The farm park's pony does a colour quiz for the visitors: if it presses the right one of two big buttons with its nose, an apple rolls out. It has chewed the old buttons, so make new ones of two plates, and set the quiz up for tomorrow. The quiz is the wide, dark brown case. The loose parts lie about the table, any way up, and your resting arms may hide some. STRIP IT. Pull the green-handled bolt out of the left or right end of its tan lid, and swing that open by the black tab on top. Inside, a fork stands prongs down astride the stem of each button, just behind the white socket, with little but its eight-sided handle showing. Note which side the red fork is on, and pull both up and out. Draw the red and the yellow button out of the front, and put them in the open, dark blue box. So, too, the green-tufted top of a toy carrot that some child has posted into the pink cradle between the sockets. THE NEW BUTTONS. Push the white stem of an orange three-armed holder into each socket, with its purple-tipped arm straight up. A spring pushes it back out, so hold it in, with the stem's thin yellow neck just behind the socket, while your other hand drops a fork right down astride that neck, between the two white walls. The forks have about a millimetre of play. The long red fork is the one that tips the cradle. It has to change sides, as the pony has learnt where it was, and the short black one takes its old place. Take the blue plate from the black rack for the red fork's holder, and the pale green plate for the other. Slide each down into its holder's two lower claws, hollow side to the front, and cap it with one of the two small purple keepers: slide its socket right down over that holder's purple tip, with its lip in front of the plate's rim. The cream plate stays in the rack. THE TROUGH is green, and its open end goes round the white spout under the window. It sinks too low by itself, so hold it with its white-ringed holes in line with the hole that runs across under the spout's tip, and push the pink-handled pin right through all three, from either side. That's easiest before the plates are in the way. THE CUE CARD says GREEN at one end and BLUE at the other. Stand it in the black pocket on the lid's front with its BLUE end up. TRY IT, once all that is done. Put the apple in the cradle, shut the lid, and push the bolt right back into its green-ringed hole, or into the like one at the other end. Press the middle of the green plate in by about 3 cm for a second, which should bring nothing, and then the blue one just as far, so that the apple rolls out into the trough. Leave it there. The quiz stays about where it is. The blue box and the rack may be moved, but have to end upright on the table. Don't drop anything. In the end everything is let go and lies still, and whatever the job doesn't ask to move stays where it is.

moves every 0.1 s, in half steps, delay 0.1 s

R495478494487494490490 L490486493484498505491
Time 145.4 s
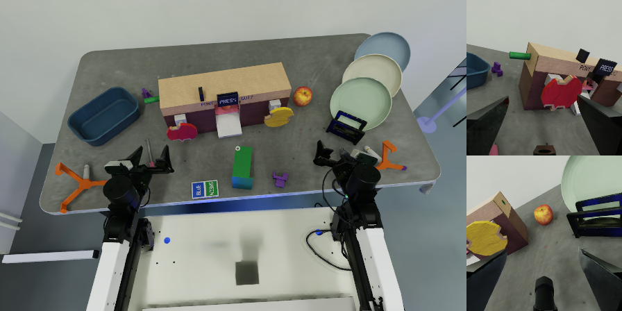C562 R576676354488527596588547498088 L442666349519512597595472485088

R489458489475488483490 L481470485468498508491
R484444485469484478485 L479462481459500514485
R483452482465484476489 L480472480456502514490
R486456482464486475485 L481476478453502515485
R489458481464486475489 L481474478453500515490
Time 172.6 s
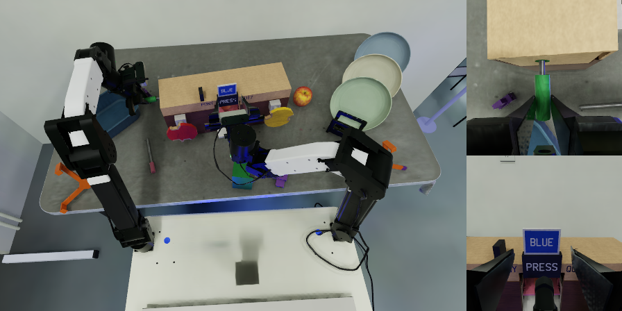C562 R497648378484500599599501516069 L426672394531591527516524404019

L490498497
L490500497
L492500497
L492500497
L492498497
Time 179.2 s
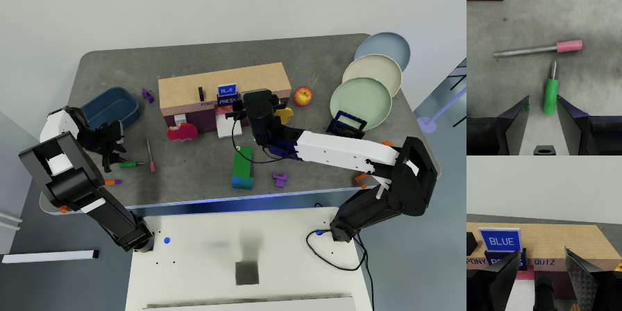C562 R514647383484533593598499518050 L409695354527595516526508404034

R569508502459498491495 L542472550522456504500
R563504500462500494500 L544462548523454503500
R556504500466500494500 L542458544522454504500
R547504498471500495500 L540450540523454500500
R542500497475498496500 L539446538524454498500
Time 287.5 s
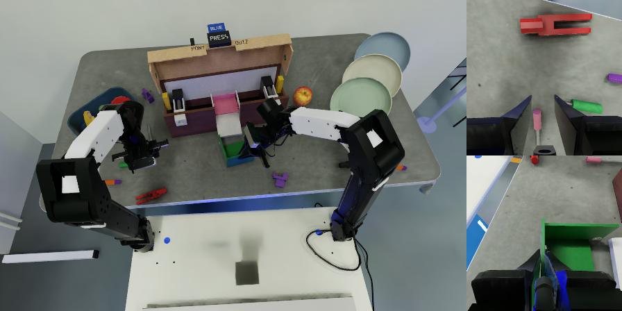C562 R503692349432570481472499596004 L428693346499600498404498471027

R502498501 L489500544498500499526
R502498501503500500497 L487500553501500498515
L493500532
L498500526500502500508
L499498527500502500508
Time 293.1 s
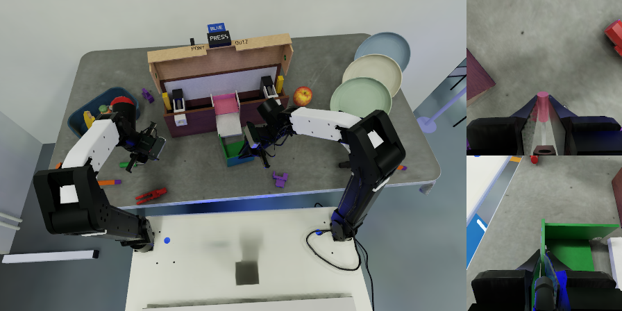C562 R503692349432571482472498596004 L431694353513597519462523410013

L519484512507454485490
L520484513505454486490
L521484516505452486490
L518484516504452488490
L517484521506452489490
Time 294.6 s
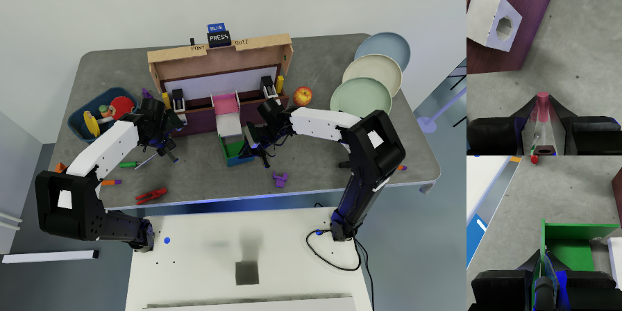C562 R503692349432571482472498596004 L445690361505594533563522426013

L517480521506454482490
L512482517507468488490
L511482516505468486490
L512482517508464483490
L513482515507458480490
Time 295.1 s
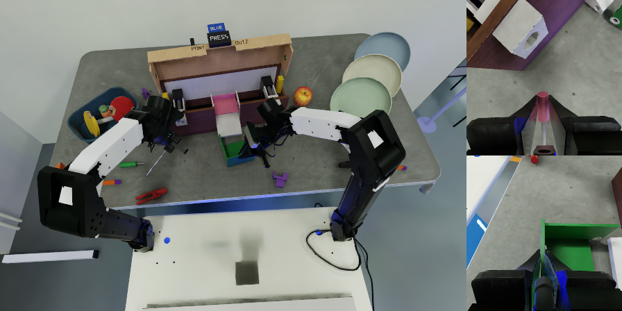C562 R503692349432571482472498596004 L448688363505594535583515447014

L512482514507456478490
L509482514505456476490
L509480514505456476490
L509482514507456475490
L510484513507458475490
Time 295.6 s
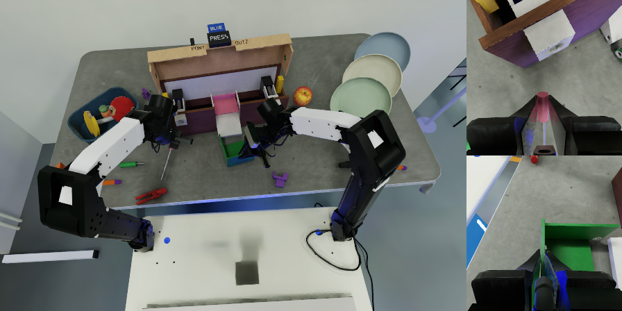C562 R503692349432571482472498596004 L450687364506593537597503477014

L509484512507458475490
L507486510507458475490
L504488511508472483490
L503488510507486490490
L503486510506496495490
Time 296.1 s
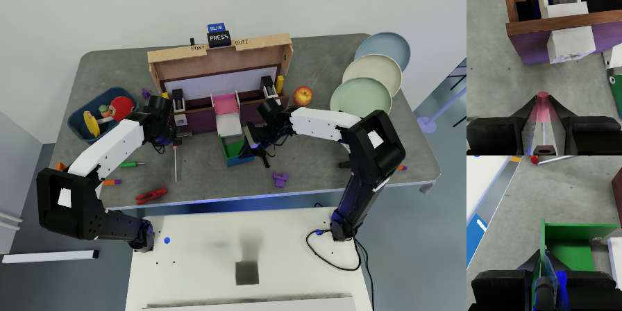C562 R503692349432571482472498596004 L451687364509591539600490501014

L503486510505498496490
L503486510507498498490
L503486510507498498490
L501488508
L501492506
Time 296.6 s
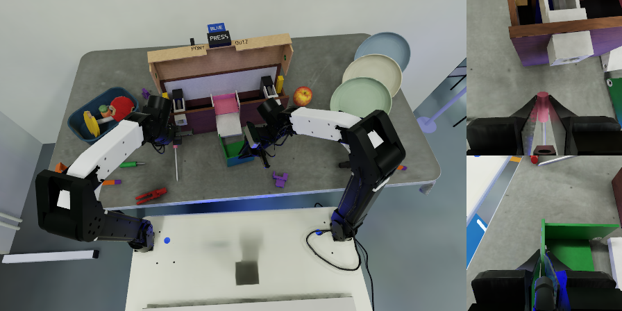C562 R503692349432571482472498596004 L452686365509591541599489501014

L500496503
L500498503
hold
L499500502500486493490
L497502500499472484490
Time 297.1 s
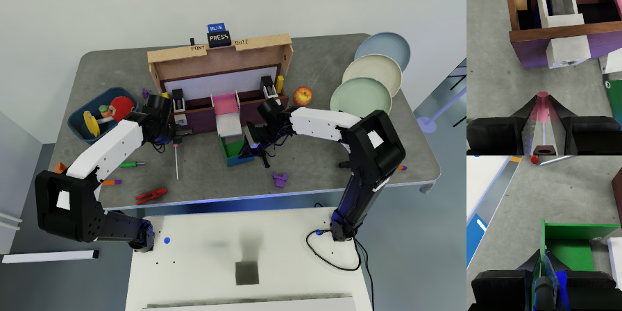C562 R503692349432571482472498596004 L452685366510590543599488503014

L497504500501462478490
L497508498503460477490
L497508498503460477490
L496508499504460478490
L496510499505460476490
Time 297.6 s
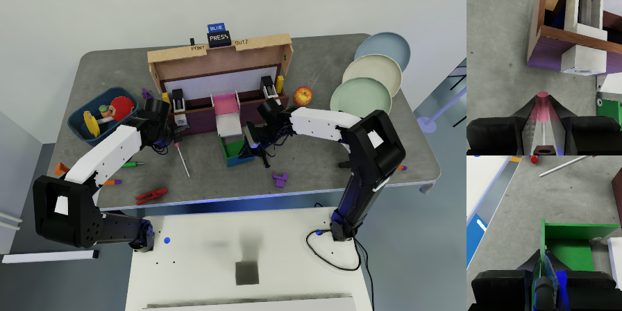C562 R503692349432571482472498596004 L451686366510587548591472532013

L493510500507458478490
L492510501509458479490
L490512503510458480490
L490514503510460480490
L490514503511460479490
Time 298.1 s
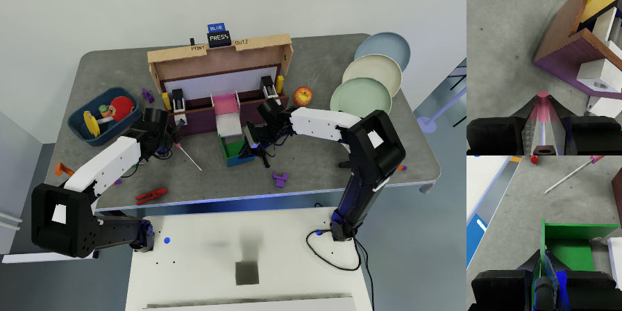C562 R503692349432571482472498596004 L450689366509582556570455556014

L491512506511460479490
L490512507511460479490
L488514509513460480490
L488514509513460480490
L489514511513460480490
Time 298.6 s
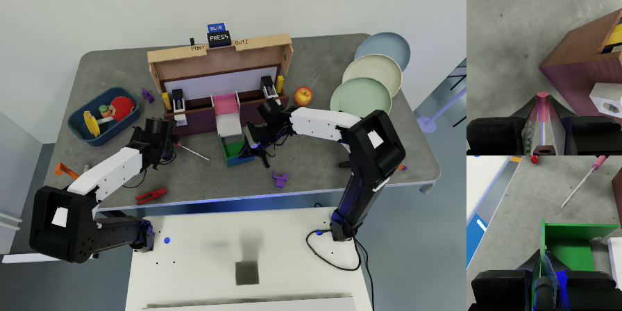C562 R503692349432571482472498596004 L448691368504576565542439568014

L487514513513460480490
L487518513513460480490
L486516515513460480490
L487518517513460480490
L488518519513460480490
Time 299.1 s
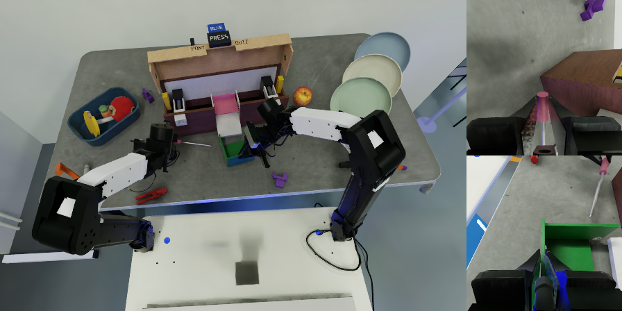C562 R503692349432571482472498596004 L445695372495569573509428569013

L491522516509468484490
L491522511507476488490
L492522507505482494490
L494516505502488497490
L494516501500494500490
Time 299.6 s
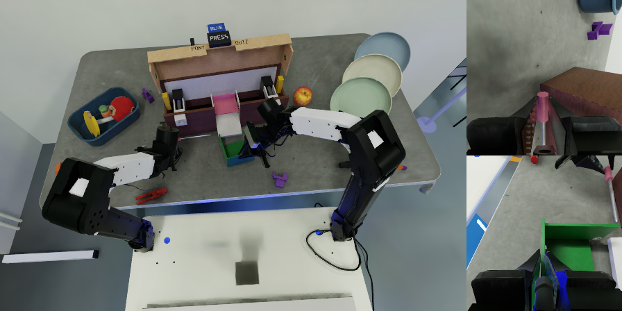C562 R503692349432571482472498596004 L444699375488565575490424565013

L494518498
L494520495
L494522495
L494516495
L494510495
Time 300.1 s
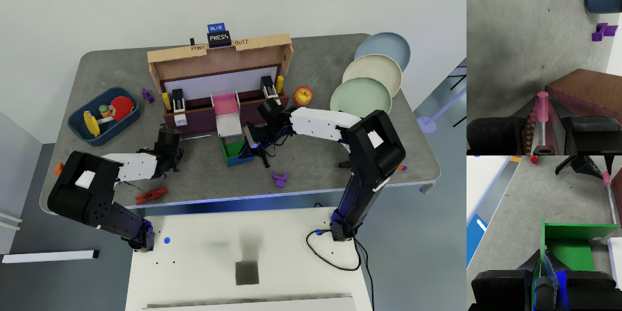C562 R503692349432571482472498596004 L444702375488565575489424564014

L494504495
L494506495
L494506495
L495506496
L495504496
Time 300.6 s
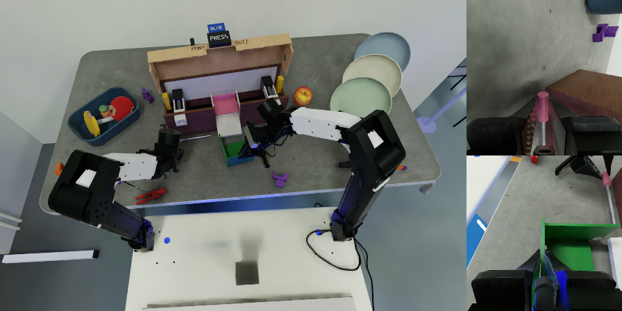C562 R503692349432571482472498596004 L444702375488565575490424564014

L497502498
hold
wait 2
R498500506
R497498510
R496498515498500499497
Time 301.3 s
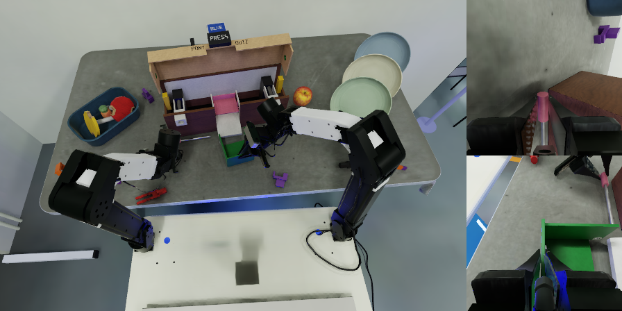C562 R502691350432571482472497596004 L443702375487566574490425565014

R499500512
R501502508
R498502503
R493502500
R489502501498504499497
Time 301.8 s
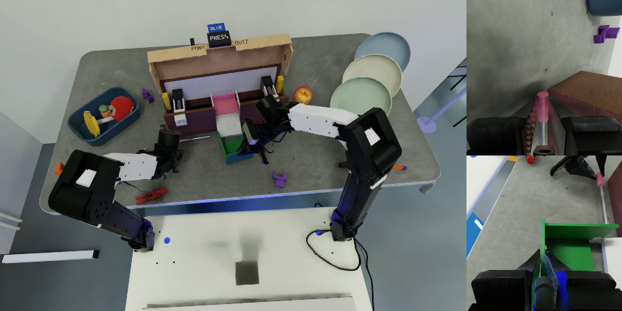C562 R502691352432571482472498596004 L443702375487566574490425565014

R485502503498508499497
R486502509500512500497
R487502510500514500497
R487500513499514502497
R488498516500512500497
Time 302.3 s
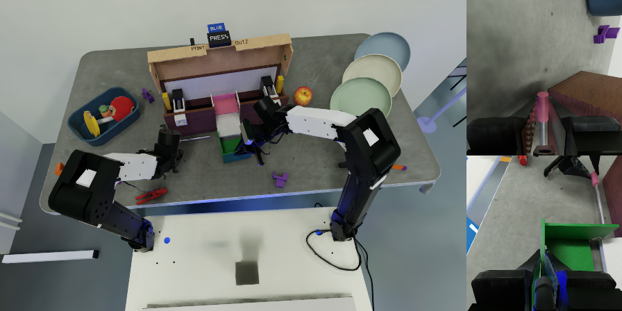C562 R499691353431571486479498598004 L443702375487566574490425565014

R493500512500508500497
R496500512
R498500516
R498502516
R501504508
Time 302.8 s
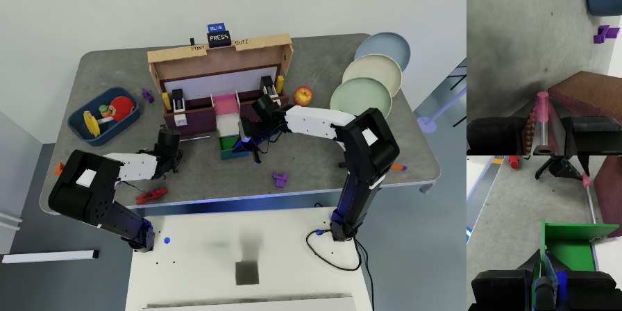C562 R498691356430571489482498598004 L443702375487566574490425565014

R502502504
hold
hold
hold
hold
hold
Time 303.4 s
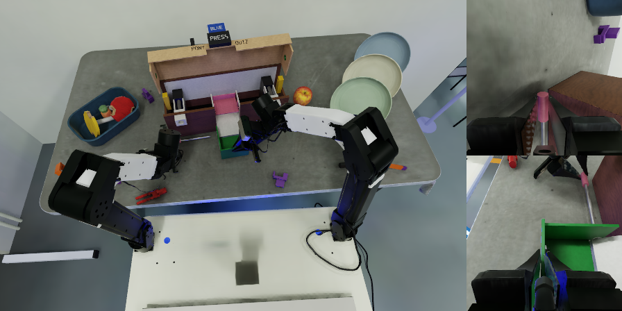C562 R498691356430571489482498598004 L443702375487566574490425565014

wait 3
R499504502 L507500500
R499504504 L512500501
R499504504 L514500501
R498502503 L514500501
L516500502
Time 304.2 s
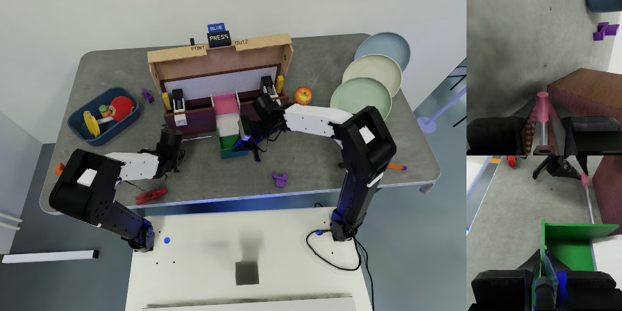C562 R498692357431571488482499598004 L445702375487565574491424565014

L513500503
L507500500
hold
hold
hold
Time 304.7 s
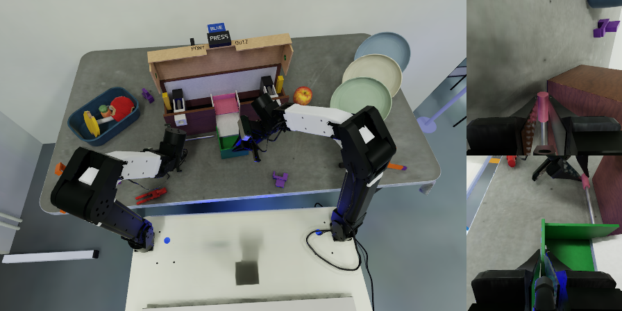C562 R498692357431571488482499598004 L447702375487566574491425565014

hold
hold
L507502500502498501506
L513502503
L513500503
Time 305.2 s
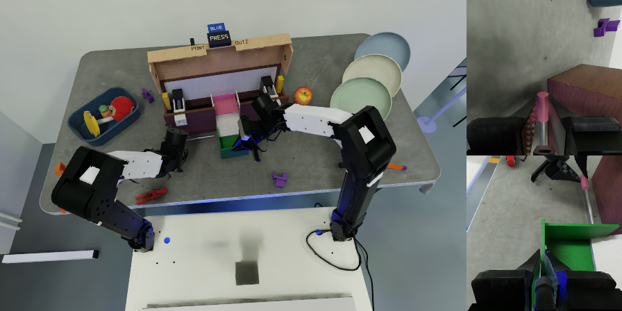C562 R498692357431571489482498598004 L448702375486565574491424565014

L512498504
L513500503
L512500501
L512500501
L513502503
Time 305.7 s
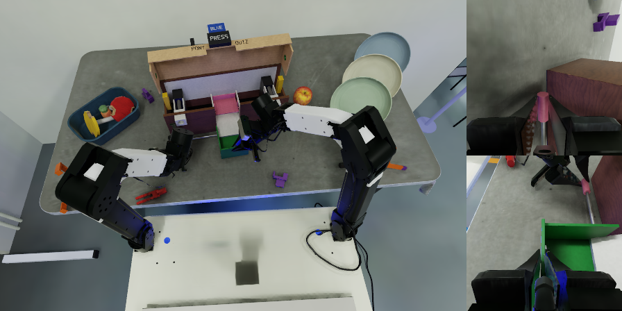C562 R498692357431571489482499598004 L451702376486565575490424564014

L512502501
L513500503
L514500501
L513500503
L513502503
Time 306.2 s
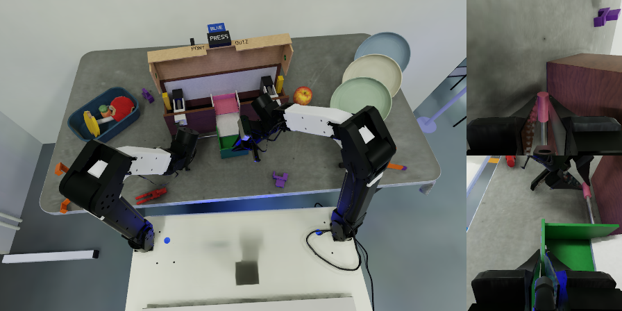C562 R498692357431571489482498598004 L454702377486565575491424564014

L516502502
L513500503
L512500501500500497500
L513500503
L515500504
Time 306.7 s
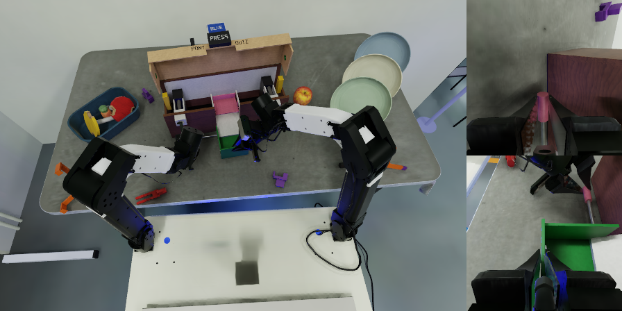C562 R498692357431571489482498598004 L457702377486565575490424564014

L516500502
L516500502
L516500502
L516500502
L516500502
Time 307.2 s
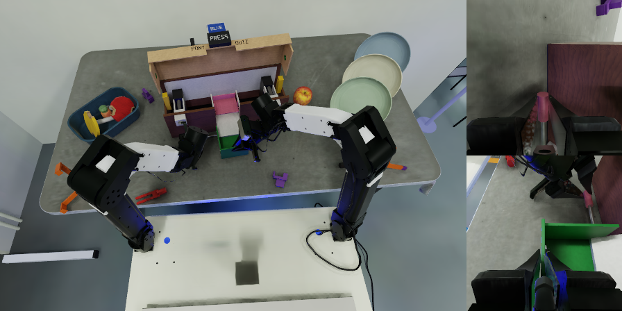C562 R498692357431571489482499598004 L460702378486565575490424564014

L515500504
L516500502
L516500502
L516500502
L516500502
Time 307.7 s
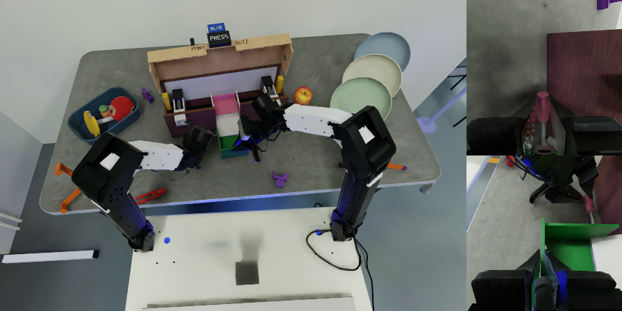C562 R498692357431571489482499598004 L463702379486565575490424564014

L516500502
L515500504
L516500502
L516500502
L515500504
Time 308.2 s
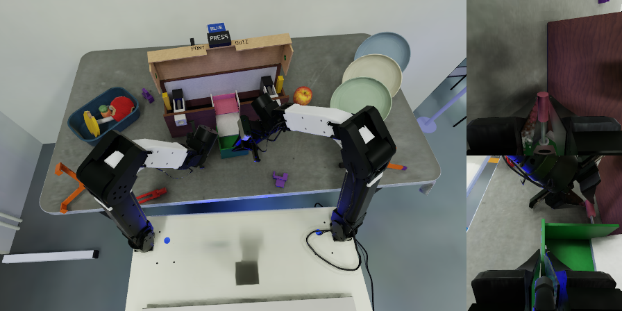C562 R498692357431571489482499598004 L467702379486565575490424564014

L515502504
L516500502
L513500503
L513500503
L515500504
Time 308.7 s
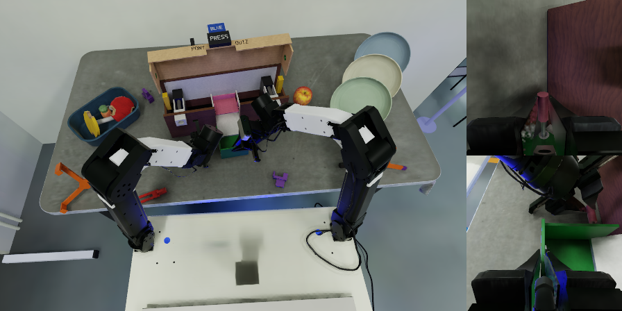C562 R498692357431571489482499598004 L470702380487565575490424564014

L513500503
L513500503
L513500503
L513500503
L513500503
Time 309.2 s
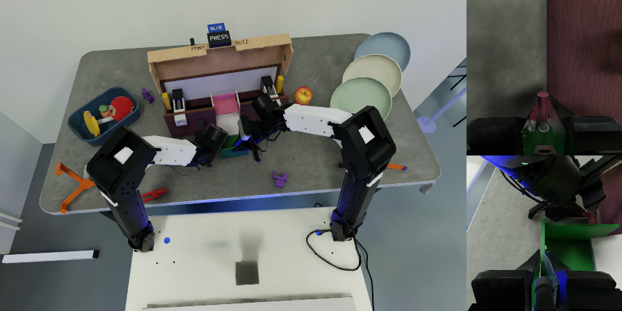C562 R498692357431571489482499598004 L473702380487565575490424564014

L515500504
L513500503
L516500502
L522500504
L523500503
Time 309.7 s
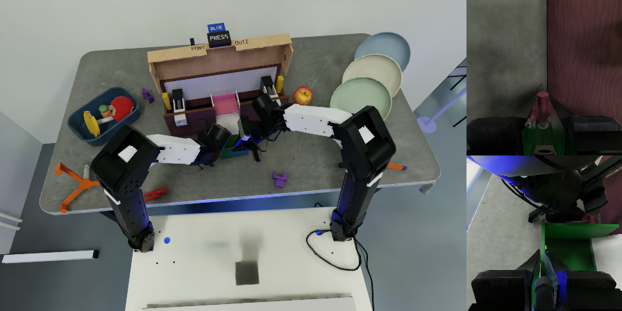C562 R498692357431571489482499598004 L475702381485565575490424564014

L514500501
L507500500
L507500500
L507500500
L507500500
L506500499
L506500499
L504500501
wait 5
L503500500498502499514
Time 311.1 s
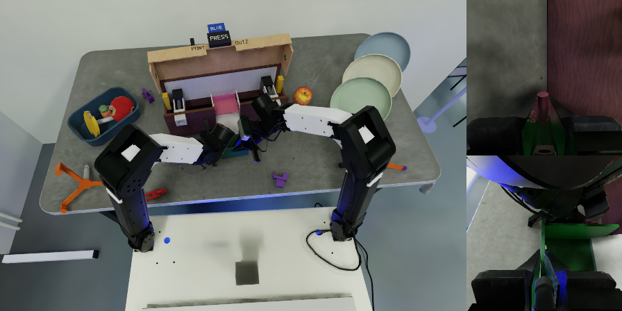C562 R498692357431571489482499598004 L476702381485565575490424564014

L503500500500502500513
L503500500500502500509
hold
L502502497
L502502497
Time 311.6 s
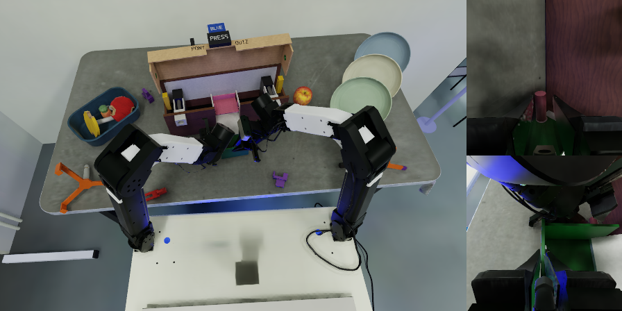C562 R498692357431571489482498598004 L477702381486565575490424564025

L502502497
L502502497
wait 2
L505482476
L508462456
L508448443
L502462464
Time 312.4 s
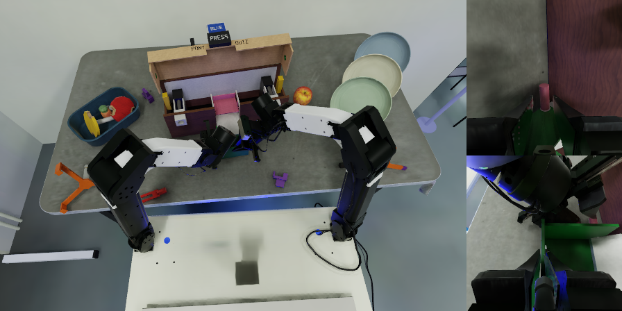C562 R498692357430571488483499598004 L479696374488565575493424565026

R502504501 L469478474492504507500
R501506498507500500497 L436488479485512516500
R501506498507500500497 L437490484490510520500
R501508498507500500497 L425502486487512527507
R503508500508500499497 L415506486484516531507
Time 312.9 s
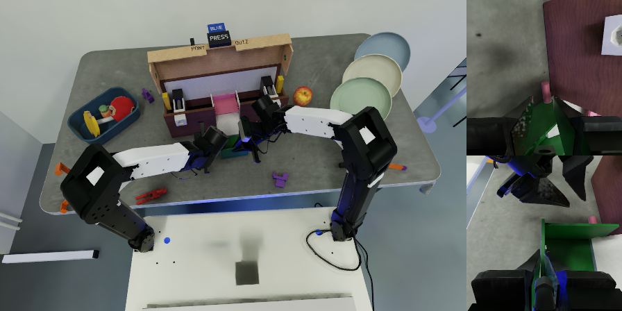C562 R498692357429570490483496598004 L474693368494571570503430571028

R503508500508500499497 L426502491488510526500
R503504500506500499523 L426504491488512529500
R503502500503500500523 L414506490483516532500
R504504498501500498517 L426504491488510529500
R528488499 L439504491491510526507
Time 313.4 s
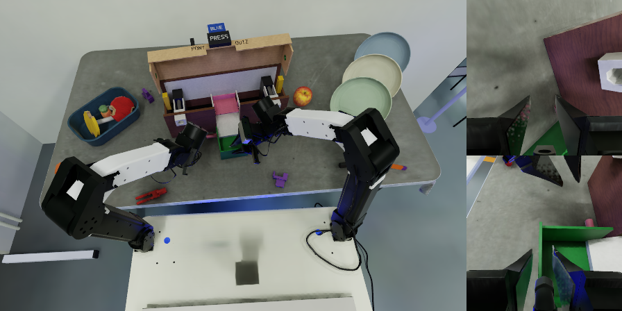C562 R497692357429570493483492598025 L460694366491577563523440577032

R549466502 L436504491489510524507
R560452503497502498500 L425502493487510527500
R541466499 L442502493490506523500
R548478494490508497505 L440504489491508526500
R562480495484518498505 L430502489488510529500
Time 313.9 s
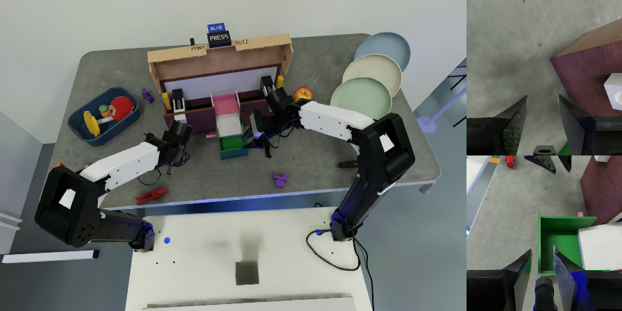C562 R507684358429571494486494599026 L451695364489581558538449578038

R565480497483522499500 L426502488488510529500
R566484495480524500505 L428500485485512529507
R570486493478526499500 L425500483484514531507
R562488492478522499500 L432500483485512529500
R561490489480522500500 L435498483487512530500
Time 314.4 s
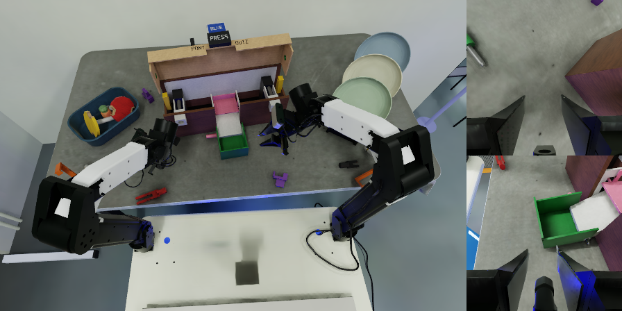C562 R523679359429570500506505600033 L439695362483584552555464576045

R568490487480524500500 L430496479486514532500
R561488486483524499500 L435496480487510530500
R560486481482524501508 L437496477485512529507
R565484477482526501508 L432494473486512532507
R561486479483524502505 L437492474487510530500
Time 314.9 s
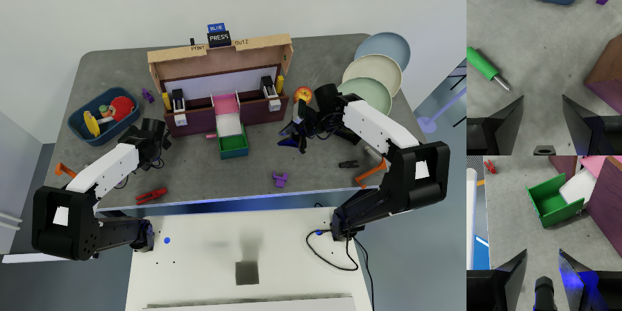C562 R538675358429570507526517595039 L430695358477585547569480569050

R558486474484524501500 L438492473486512532500
R563486467484528501500 L435490470484512533500
R554486469486526502500 L439490471487510530500
R554488466486526502507 L440488467486512532507
R558486461486530502507 L436488461485514536507
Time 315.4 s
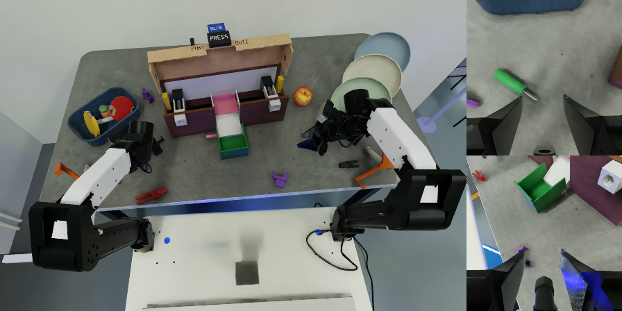C562 R552672353431571516546525585042 L421693353470585543580498559053

R546488467489524501500 L443488466487510530500
R544492463488526503500 L442488461486510532500
R553494457486532502500 L438486455485514536500
R540494465489522501500 L448488463487508530500
R537498465489522501507 L449488461486510532500
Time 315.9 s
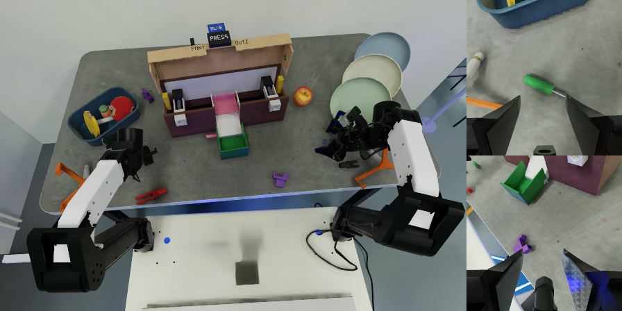C562 R565669346436572527565531570046 L413692346461582542587518546057

R549502462487530500507 L442488453483512535500
R560504458484538501508 L437488444481516541500
R563508457480538503505 L437488444478516541500
R565510461479536504506 L439490445477516543500
R566512463480534507500 L437490447478516541500
